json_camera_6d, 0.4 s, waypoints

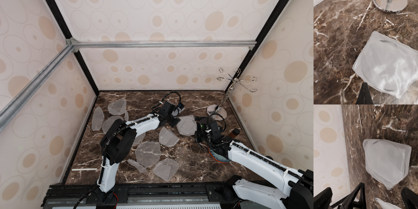R 237 126 754, -9 -22 97, 6 97 22, 99. L 133 96 838, 57 11 81, 60 61 -51, 0. Camera 795, 1 -64 -77
{"right": {"position": [0.237, 0.126, 0.754], "rotation": [0.994, -0.078, 0.072, 0.060, 0.973, 0.224], "gripper": 0.099}, "left": {"position": [0.133, 0.096, 0.838], "rotation": [0.553, -0.783, -0.284, 0.604, 0.612, -0.510], "gripper": 0.000}}

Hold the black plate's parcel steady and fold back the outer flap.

{"right": {"position": [0.244, 0.140, 0.781], "rotation": [0.995, -0.069, 0.066, 0.053, 0.975, 0.217], "gripper": 0.099}, "left": {"position": [0.160, 0.098, 0.864], "rotation": [0.556, -0.779, -0.289, 0.597, 0.617, -0.513], "gripper": 0.000}}
